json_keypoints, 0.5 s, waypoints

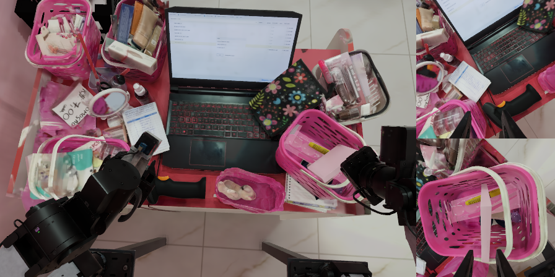R 254 -306 211, 35 1 -94, -71 -65 -27, 27. L 245 145 258, 66 -19 -72, -49 -84 -23, 37. Camera 125 -13 860, 28 4 -96, 4 -100 -3
{"right": {"points": [212.0, -306.7, 323.8, 270.9, -290.5, 217.8, 237.2, -321.2, 204.9]}, "left": {"points": [165.8, 168.0, 344.8, 231.4, 121.3, 251.4, 259.3, 168.8, 264.4]}}

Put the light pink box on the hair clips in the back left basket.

{"right": {"points": [213.2, -306.6, 319.4, 273.5, -292.9, 214.0, 240.0, -322.7, 201.2]}, "left": {"points": [165.6, 174.9, 348.8, 239.3, 127.4, 262.0, 264.1, 177.6, 274.5]}}
